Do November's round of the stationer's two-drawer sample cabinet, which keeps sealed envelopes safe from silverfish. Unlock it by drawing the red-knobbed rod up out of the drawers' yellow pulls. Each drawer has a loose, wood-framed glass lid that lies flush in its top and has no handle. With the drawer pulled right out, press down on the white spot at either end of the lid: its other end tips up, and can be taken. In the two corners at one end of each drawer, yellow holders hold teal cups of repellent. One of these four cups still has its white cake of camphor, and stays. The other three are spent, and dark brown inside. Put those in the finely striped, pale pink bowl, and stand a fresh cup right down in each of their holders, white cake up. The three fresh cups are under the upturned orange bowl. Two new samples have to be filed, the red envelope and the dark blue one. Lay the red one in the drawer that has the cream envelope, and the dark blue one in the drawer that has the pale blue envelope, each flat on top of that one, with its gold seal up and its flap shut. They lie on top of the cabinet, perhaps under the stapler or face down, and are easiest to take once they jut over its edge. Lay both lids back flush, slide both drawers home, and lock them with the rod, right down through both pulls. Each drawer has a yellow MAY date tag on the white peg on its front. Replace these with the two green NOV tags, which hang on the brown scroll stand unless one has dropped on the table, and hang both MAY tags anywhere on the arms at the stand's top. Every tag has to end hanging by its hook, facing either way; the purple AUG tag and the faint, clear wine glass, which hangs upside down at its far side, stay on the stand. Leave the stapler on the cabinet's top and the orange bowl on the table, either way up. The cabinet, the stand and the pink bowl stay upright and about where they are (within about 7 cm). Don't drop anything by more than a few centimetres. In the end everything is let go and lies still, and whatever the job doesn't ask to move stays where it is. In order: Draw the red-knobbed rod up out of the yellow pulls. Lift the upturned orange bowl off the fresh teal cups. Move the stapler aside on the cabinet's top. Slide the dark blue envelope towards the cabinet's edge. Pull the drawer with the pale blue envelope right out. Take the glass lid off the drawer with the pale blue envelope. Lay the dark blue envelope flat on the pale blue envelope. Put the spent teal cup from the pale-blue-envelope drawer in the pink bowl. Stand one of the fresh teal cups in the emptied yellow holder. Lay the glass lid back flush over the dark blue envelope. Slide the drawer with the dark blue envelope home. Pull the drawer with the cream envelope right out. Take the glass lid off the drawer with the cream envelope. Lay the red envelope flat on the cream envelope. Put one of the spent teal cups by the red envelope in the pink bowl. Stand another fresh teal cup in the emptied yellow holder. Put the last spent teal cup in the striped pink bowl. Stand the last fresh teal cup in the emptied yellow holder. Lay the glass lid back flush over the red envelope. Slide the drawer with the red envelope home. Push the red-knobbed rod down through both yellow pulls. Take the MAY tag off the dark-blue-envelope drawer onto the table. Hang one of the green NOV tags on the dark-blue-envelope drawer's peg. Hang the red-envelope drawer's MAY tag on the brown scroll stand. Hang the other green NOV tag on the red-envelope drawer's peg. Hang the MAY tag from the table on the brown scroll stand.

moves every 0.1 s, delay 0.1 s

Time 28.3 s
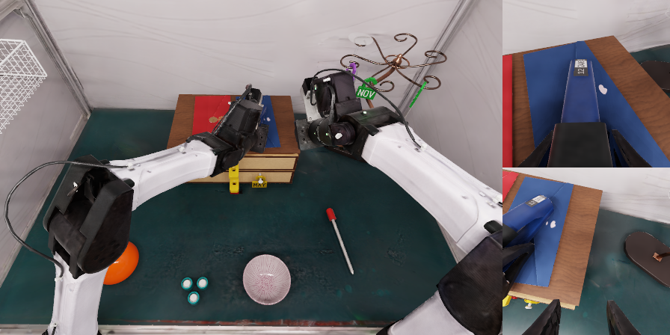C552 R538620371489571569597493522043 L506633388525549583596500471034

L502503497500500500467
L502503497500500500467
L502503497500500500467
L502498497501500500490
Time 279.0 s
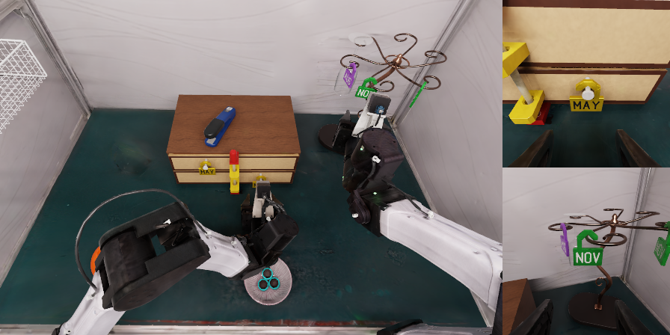C552 R568603369528500596596500472057 L511662350496526596600501504058

hold
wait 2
L499506499498501502500
L499511497495501503500
L501505502493502501500
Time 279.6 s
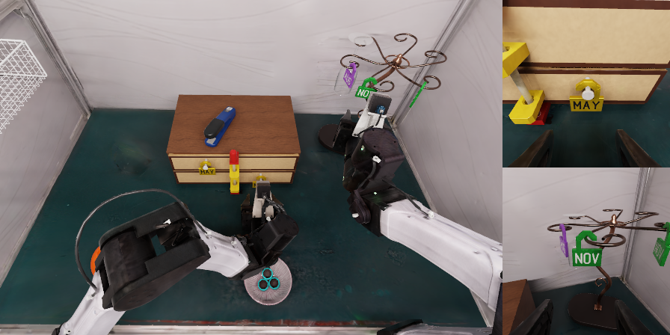C552 R568602369528500596596500472057 L511662350496526596600501504058

L503499507490502500500
L502503518491502499500
L502505529493501498500
L497508534496500498500
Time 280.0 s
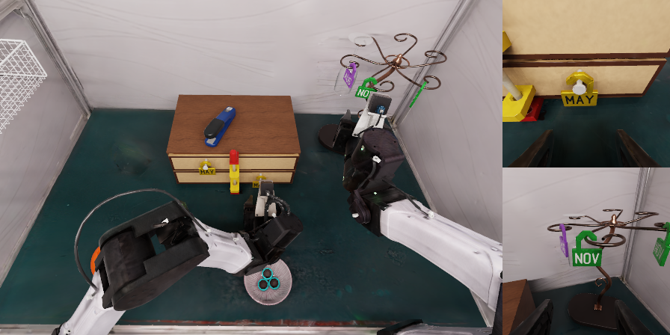C552 R568602369528500596596500472057 L513663351498533594600502501058

L495517532496500500500
L495519522497500502500
L499512517
L501502512
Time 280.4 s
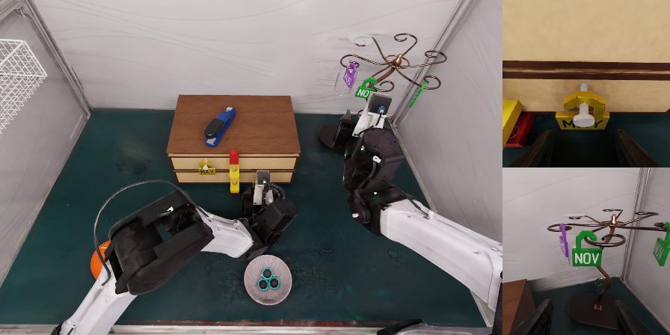C552 R568602369528500596596500472057 L512669360496536593600501503058

L500497510
L499496508
L498497507
L498497507
